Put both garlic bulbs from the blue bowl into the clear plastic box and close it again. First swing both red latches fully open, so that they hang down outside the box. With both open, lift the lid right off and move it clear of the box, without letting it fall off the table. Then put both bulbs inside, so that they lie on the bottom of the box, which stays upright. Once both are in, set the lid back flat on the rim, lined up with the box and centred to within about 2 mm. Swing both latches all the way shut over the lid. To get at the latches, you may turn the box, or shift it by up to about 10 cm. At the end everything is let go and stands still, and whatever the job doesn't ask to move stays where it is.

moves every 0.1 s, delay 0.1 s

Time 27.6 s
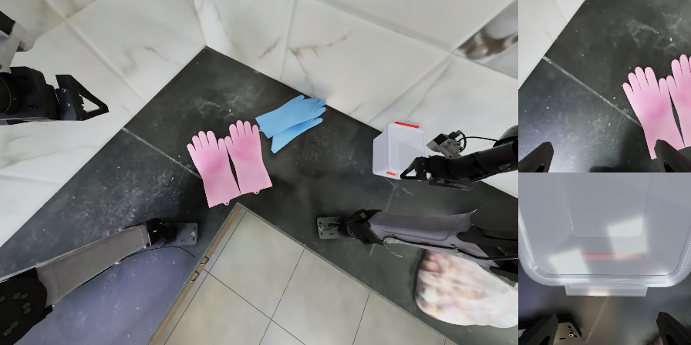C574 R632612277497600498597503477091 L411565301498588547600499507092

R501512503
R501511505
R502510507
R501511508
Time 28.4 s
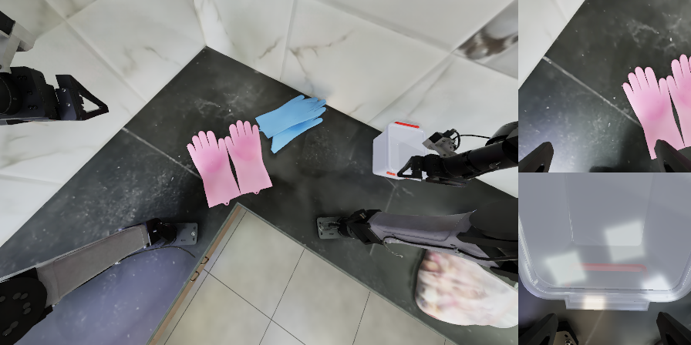C574 R632614279499600499598501480091 L411565301498588547600499507092

R501510501499504501500
R501510501500503501500
R500508500
R499507500
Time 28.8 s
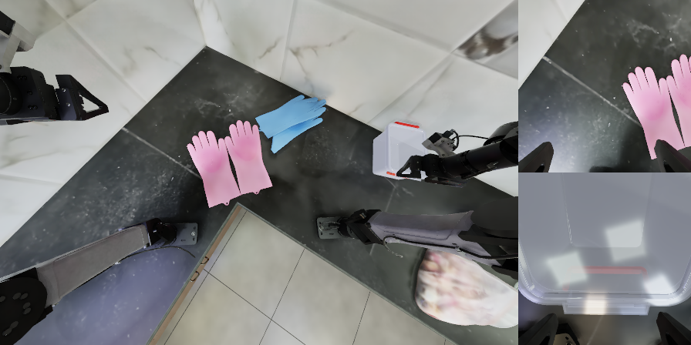C574 R632615280499600499598501478091 L411565301498588547600499507092

R500504499
hold
hold
hold
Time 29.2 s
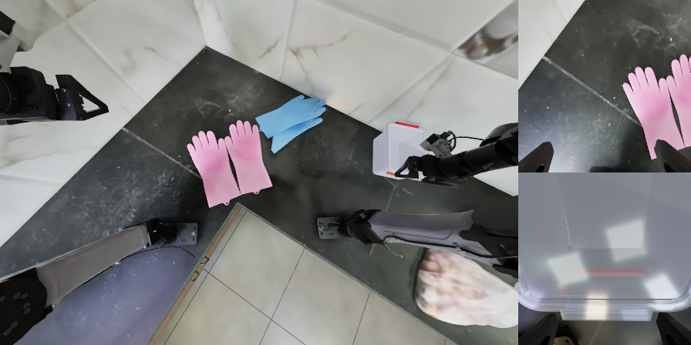C574 R632616280499600499597501477091 L411565301498588547600499507092

hold
R499500500500500500469
R499500500500500500469
R500500500500500500483
R500500499500500500485
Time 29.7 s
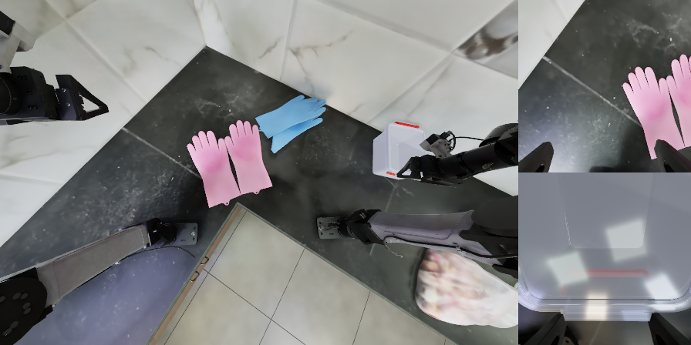C574 R632616280499600499597501477076 L411565301498588547600499507092

R500499500500500500485
R499499500500500500485
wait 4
R505499497500493500490
R510499495500487500490
R515499495500479500490
R520498495500475500490
R523498497500472500490
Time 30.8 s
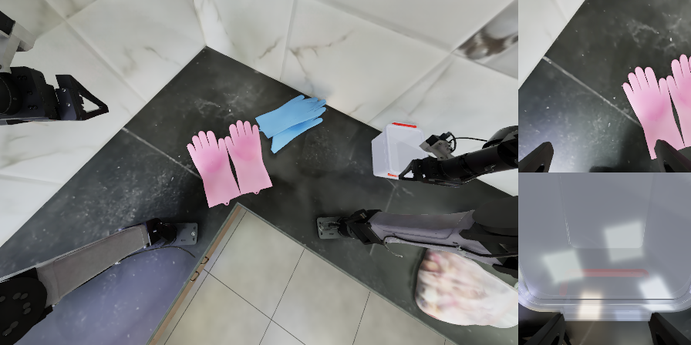C574 R635616278499600499599501489076 L411565301498588547600499507092

R523498498500470500490
R522499499499469500490
R521499500499468500490
R521499502499468500490
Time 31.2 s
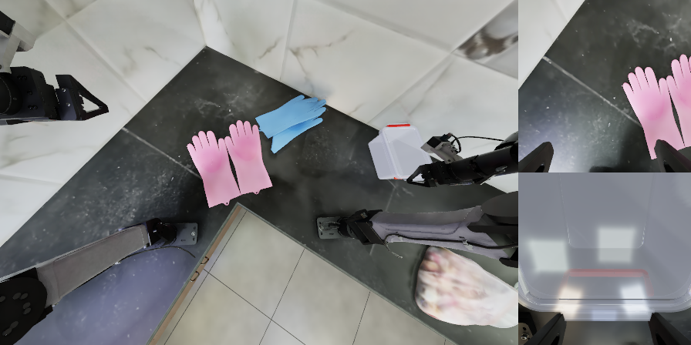C574 R641616278499600499599501514076 L411565301498588547600499507092

R521498502499469500490
R521499503499469500490
R520499503499469501490
R518499504499470501490
